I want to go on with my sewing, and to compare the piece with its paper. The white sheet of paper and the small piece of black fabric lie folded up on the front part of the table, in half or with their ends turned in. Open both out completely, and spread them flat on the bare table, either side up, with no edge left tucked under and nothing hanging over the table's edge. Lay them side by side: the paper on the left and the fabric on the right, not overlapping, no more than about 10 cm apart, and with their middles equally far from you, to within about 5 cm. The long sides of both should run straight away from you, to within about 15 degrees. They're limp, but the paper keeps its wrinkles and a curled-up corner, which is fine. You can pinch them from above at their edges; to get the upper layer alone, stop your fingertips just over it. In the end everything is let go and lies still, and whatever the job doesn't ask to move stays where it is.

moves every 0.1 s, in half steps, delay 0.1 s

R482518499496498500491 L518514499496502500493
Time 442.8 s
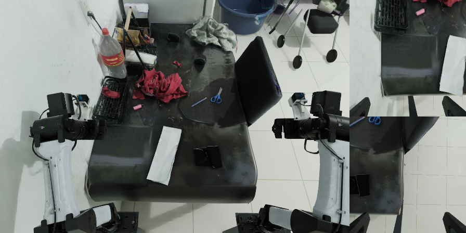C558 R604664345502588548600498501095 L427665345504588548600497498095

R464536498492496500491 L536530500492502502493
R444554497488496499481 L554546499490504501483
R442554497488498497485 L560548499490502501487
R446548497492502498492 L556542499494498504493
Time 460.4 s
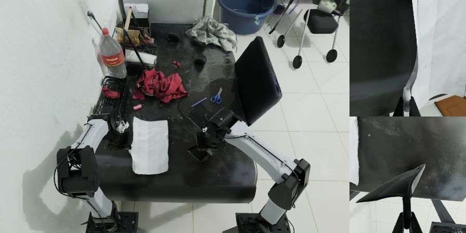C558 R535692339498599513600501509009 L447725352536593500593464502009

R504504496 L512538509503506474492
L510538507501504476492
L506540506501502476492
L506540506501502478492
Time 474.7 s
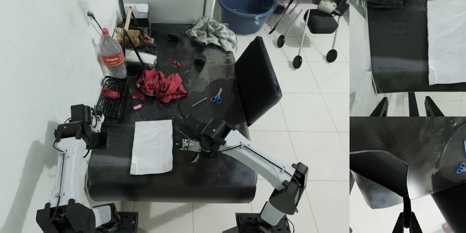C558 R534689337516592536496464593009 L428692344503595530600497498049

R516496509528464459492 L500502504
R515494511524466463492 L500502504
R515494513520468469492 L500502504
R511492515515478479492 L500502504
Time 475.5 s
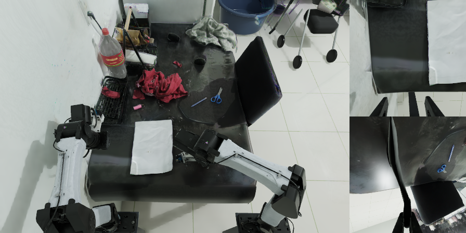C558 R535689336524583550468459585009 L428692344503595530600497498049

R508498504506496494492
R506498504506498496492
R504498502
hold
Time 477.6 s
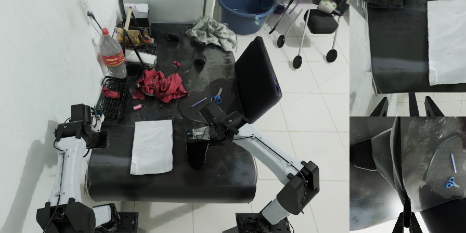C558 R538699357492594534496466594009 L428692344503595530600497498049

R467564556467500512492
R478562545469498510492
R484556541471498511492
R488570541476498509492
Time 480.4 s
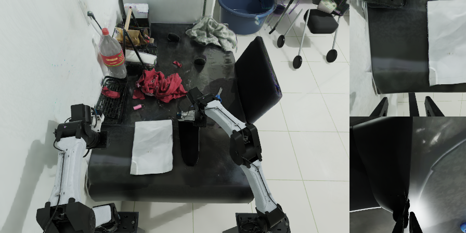C558 R531735392499598521507479598009 L428692344503595530600497498049

R507524490490504501492
R498510494
R494500496
R494500498
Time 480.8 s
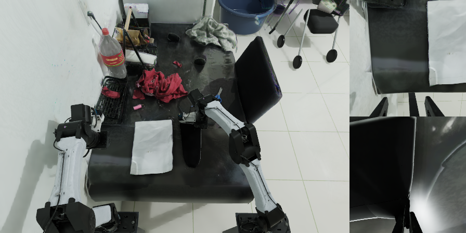C558 R533738391500599517509483598009 L428692344503595530600497498049

R494500498
R496500498
hold
hold
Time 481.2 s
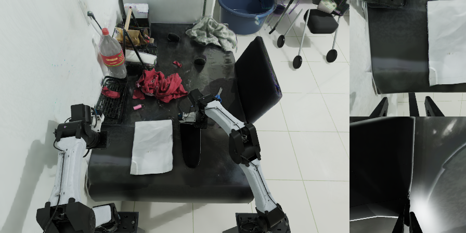C558 R533738391499599516509484598009 L428692344503595530600497498049

hold
hold
R500500500502500500518
R500500500502500500518
R500500500500500500515
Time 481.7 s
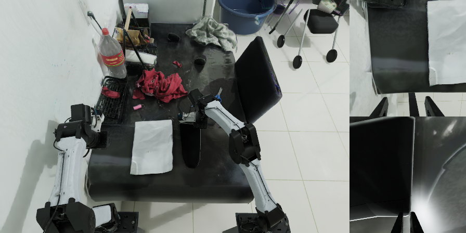C558 R533738390499599516509484598025 L428692344503595530600497498049

hold
R498496504
R498496504
R498466500
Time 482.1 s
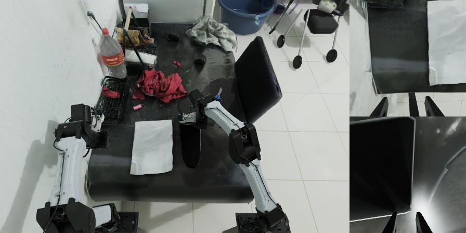C558 R533738390499599516509484598025 L428692344503595530600497498049

R498436496
R500412496506502502500
R502400494510504505500
R527384475510516505505
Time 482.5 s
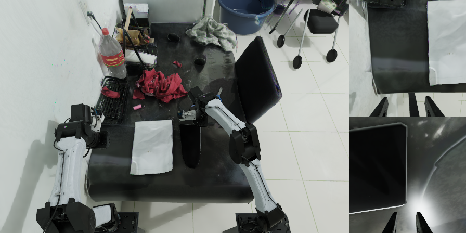C558 R533732391499598517510483598026 L428692344503595530600497498049

R544356464512526505505
R571348446510536505513
R593360439510542505511
R600396435506540502515
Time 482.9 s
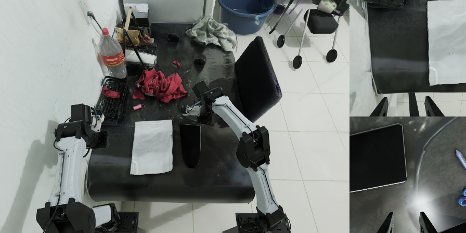C558 R539714385497598522523479595039 L428692344503595530600497498049

R595424441506536502510
R583440446506532500506
R556458465506524500500
R554452471510522501500
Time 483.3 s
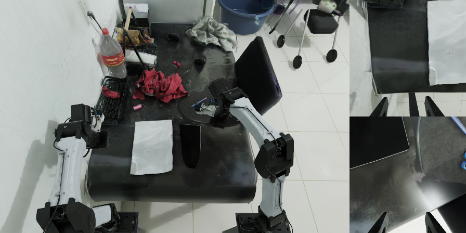C558 R552705376499598521539481590049 L428692344503595530600497498049

R556452471512522501500
R560450467512522501500
R553446475516520503500
R539452486516516501500
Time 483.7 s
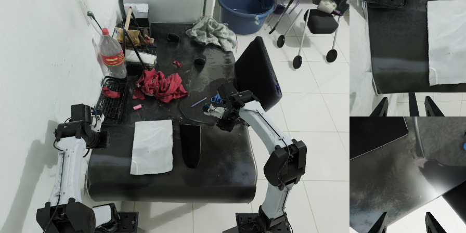C558 R559701371499597522547481586049 L428692344503595530600497498049

R533462488514512501500
R528468493512512501500
R528470493512510499500
R526466495512510501500
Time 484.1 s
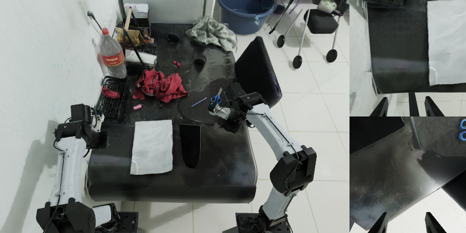C558 R563699368500597524552480583049 L428692344503595530600497498049

R524466495512508501500
R524468495512508499500
R524470493512508499500
R520472493510508499500
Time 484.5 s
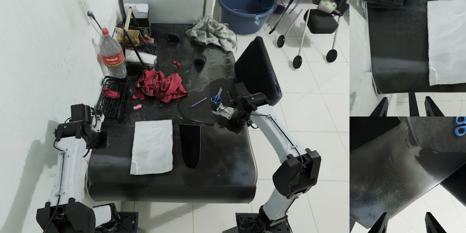C558 R565697367499597525554479582049 L428692344503595530600497498049

R518474497510506499500
R514476499510506499500
R512478499510504499500
R512478499510504499500
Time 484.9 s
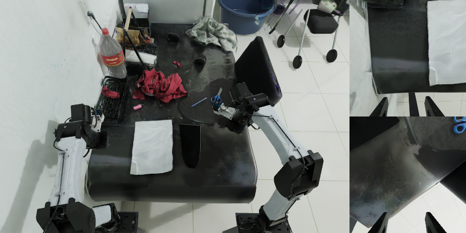C558 R566697367500597525555479581049 L428692344503595530600497498049

R512478501510504499500
R512478503510504499500
R510480505510502499500
R506488504506502498500
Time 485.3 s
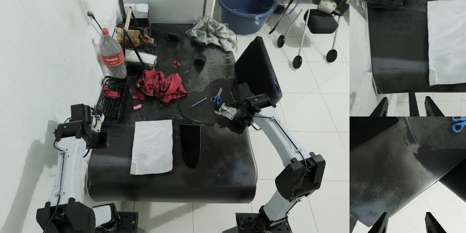C558 R567694366500596528556477579049 L428692344503595530600497498049

R504496504
R502502504
R500502504
R500502504
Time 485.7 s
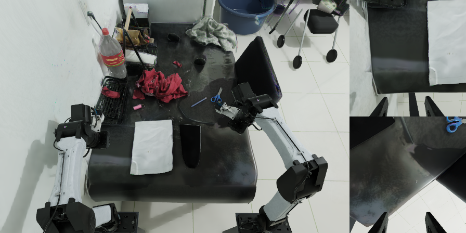C558 R567694366501596529556475579049 L428692344503595530600497498049

hold
hold
hold
hold
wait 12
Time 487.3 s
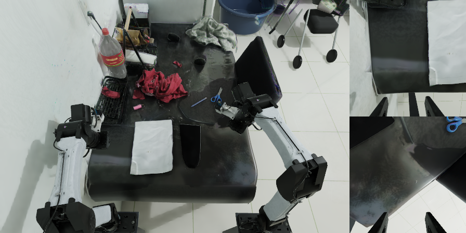C558 R567694367501596529556476579049 L428692344503595530600497498049

done
